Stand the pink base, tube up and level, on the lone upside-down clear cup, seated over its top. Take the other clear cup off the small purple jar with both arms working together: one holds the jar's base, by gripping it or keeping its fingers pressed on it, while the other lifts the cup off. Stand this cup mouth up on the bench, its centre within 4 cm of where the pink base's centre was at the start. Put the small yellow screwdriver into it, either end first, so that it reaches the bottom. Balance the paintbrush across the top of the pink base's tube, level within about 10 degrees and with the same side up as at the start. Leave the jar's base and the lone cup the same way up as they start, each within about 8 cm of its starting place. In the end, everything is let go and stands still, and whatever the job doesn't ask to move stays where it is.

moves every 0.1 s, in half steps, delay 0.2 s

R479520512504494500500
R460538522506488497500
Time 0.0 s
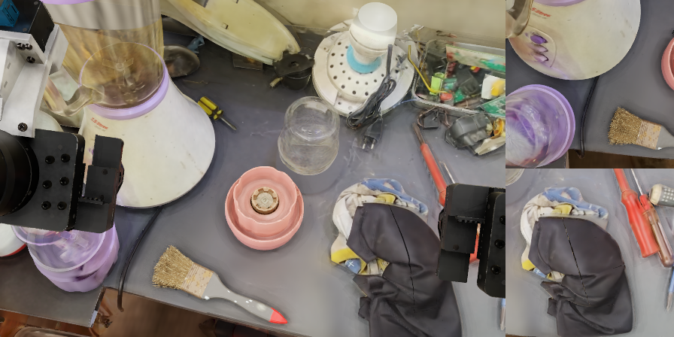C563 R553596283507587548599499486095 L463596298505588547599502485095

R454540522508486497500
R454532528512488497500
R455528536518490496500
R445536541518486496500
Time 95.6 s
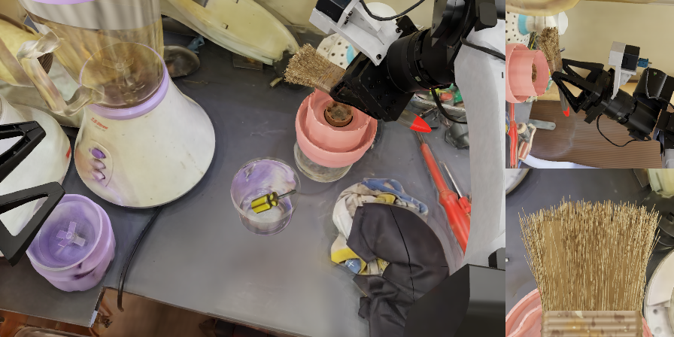C563 R531626341454580538559495581040 L460595300572519567518402508094

R494512495497500506490
R494510495495500506490
R493510493495500506490
R493506493495500506490
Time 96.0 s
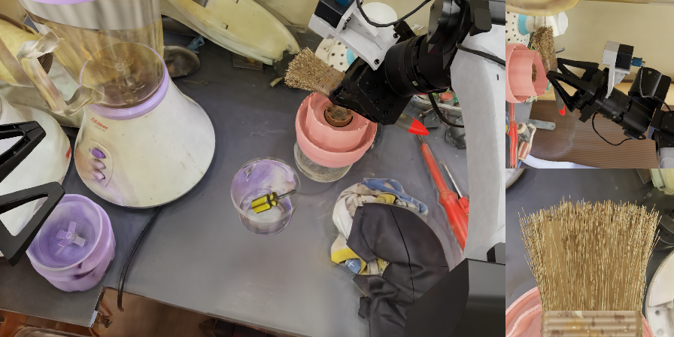C563 R531628342454580538558495581040 L460595300572519567518402508094

R493506493495500506490
R493506493495500506490
R495506492494500504490
R496506494
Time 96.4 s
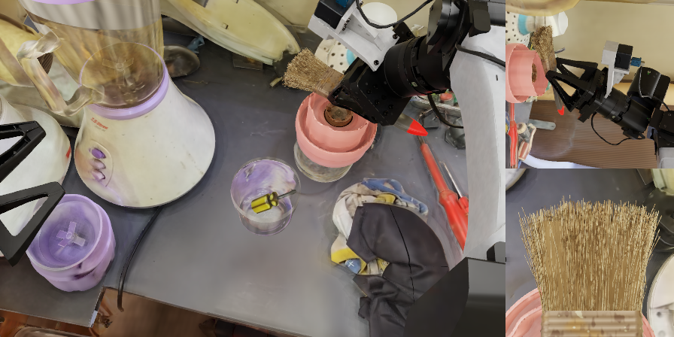C563 R531628342453580538558496581040 L460595300572519567518402508094

R498506496
R498506498
R500506500
R500506500
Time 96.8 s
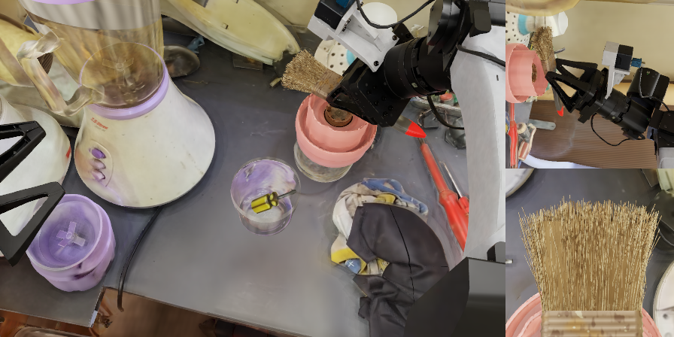C563 R530628341452580537558497581040 L460595300572519567518402508094

R500504502
R500504502
R500504502
R500504502
R500504502
R500504502
R500504502
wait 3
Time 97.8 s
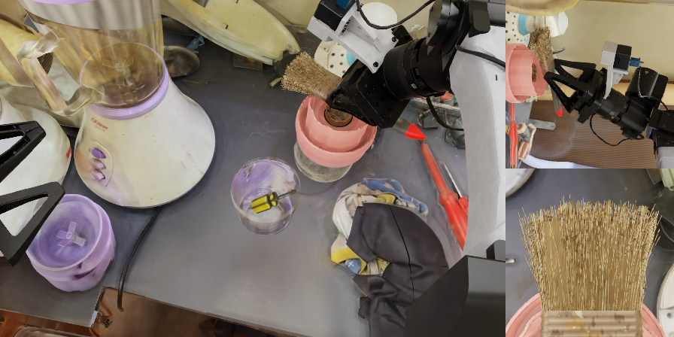C563 R530629341452580536558499581040 L460595300572519567518402508094

hold
R502504496
R503510492
R503514492
R504506496
R505500494
R505500494
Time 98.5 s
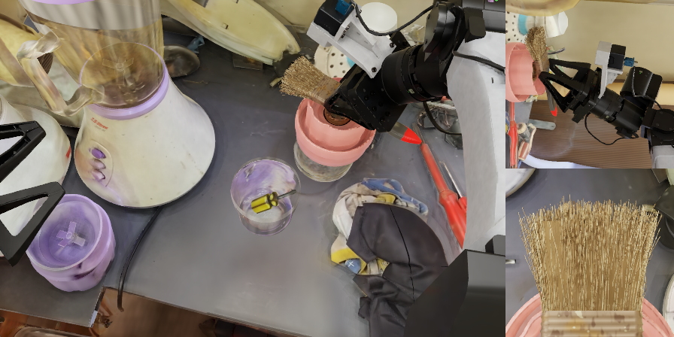C563 R530631341450579536558500581040 L460595300572519567518402508094

R505500494502500496516
R505500492500500496516
R503500492500500496514
R506494496
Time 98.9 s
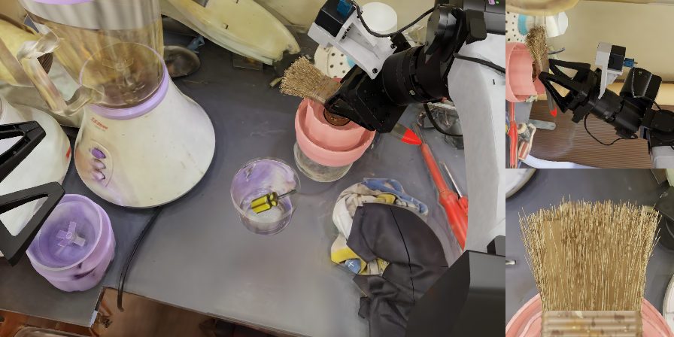C563 R530632341450579536558500581047 L460595300572519567518402508094

R506492496
R504490498
R504474498
R502460498
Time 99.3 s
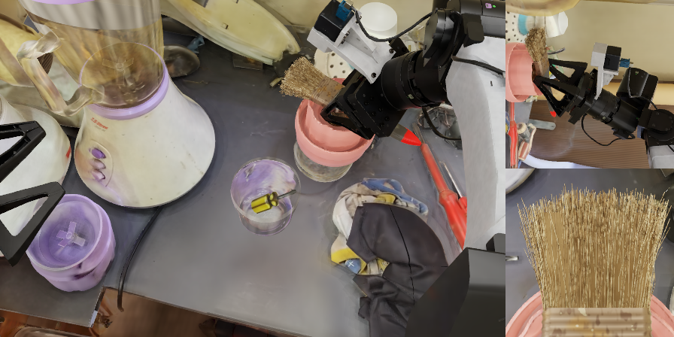C563 R530633340450580535558501581054 L460595300572519567518402508094

R502432498
R502410502506500497500
R500412502
R500440498
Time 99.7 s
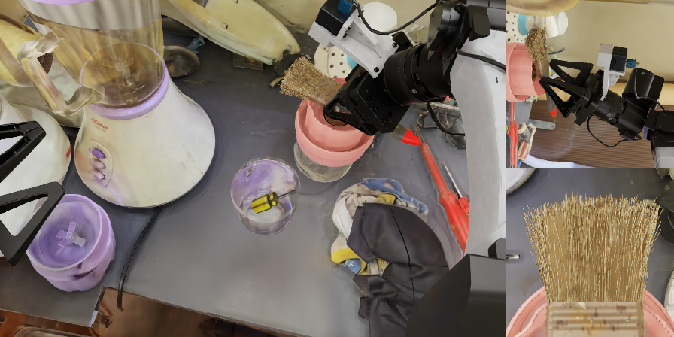C563 R530627340452580536559499581054 L460595300572519567518402508094

R499492492488498501500
R499530492482498502500
R499544490482500504500
R500532498488500501500
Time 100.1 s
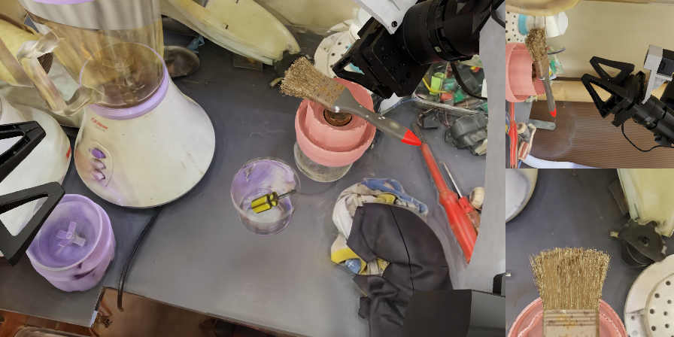C563 R531612341453578542559492581054 L460595300572519567518402508094

R500524502494500501500
R500520504
R501518506
R500518504
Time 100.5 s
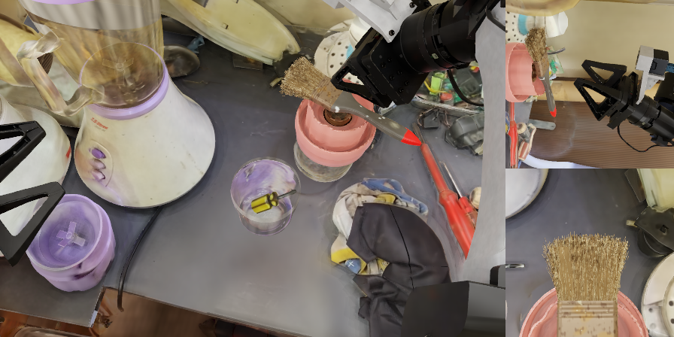C563 R531615340452579538559496581054 L460595300572519567518402508094

R500516504
R500506502
hold
R500496500
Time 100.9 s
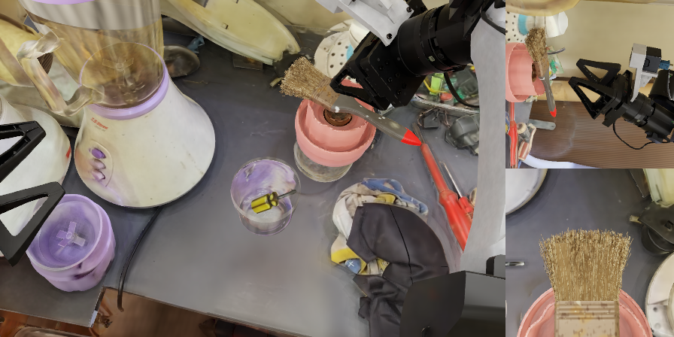C563 R531617340452580536559498581054 L460595300572519567518402508094

R500496500
hold
hold
hold
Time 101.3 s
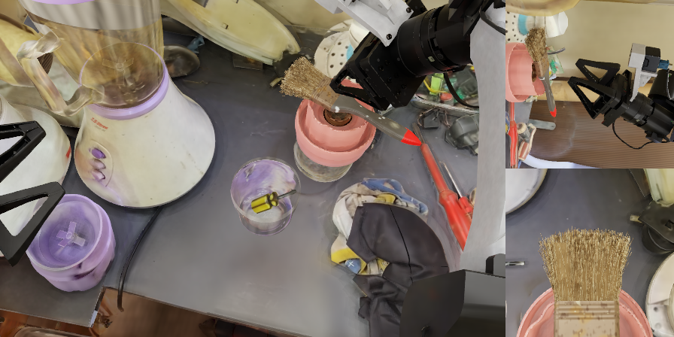C563 R531618340452580536559498581054 L460595300572519567518402508094

hold
hold
hold
hold
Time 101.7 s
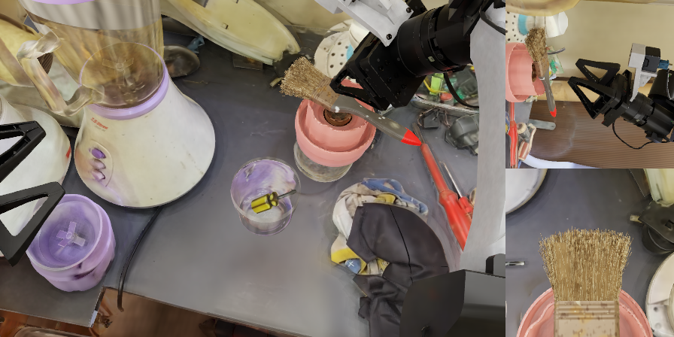C563 R531618340452580536559498581054 L460595300572519567518402508094

hold
hold
hold
hold
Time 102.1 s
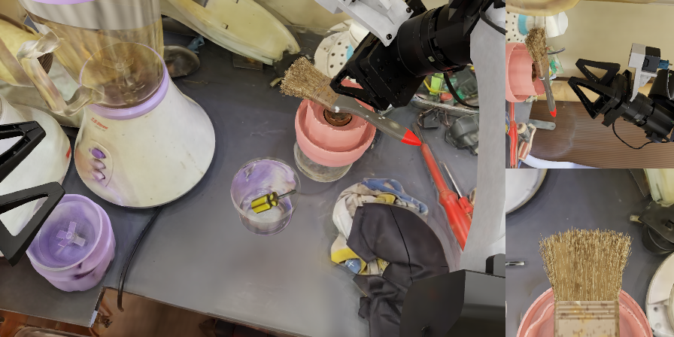C563 R531618340452580536559498581054 L460595300572519567518402508094

done
